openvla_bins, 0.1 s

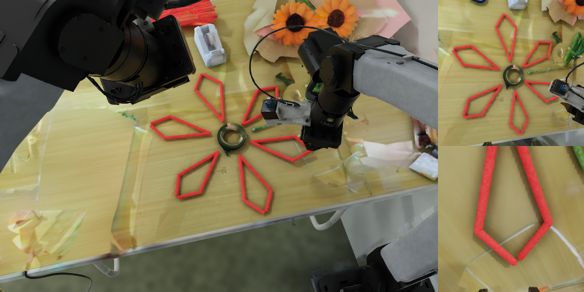R 187 -11 731, -3 45 89, 23 -86 45, 28. L -68 -96 476, 17 -5 98, 92 -34 -18, 27. Camera 703, 3 -46 -89

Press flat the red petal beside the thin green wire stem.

128 130 131 127 128 127 78 128 128 128 128 128 128 77
